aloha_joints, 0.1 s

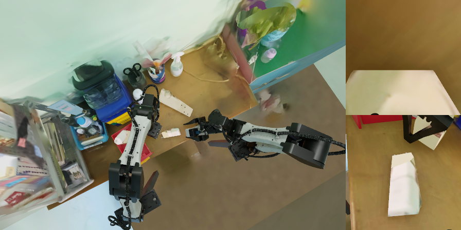R joints 37 77 14 29 -25 -27, 206 -65 52, 34 79 -51, 94 -30 16, 56. L joints -37 126 95 -72 -3 13, 295 101 22, -15 17 -97, -76 -64 0, 73. Camera 189 23 928, 13 -7 -99, -48 -88 0
[-0.646, 2.194, 1.660, -1.264, -0.048, 0.223, 0.78, 0.647, 1.346, 0.239, 0.513, -0.440, -0.473, 0.59]

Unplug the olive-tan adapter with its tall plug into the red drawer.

[-0.626, 1.981, 1.417, -0.960, 0.006, 0.249, 0.79, 0.647, 1.346, 0.239, 0.513, -0.440, -0.473, 0.60]
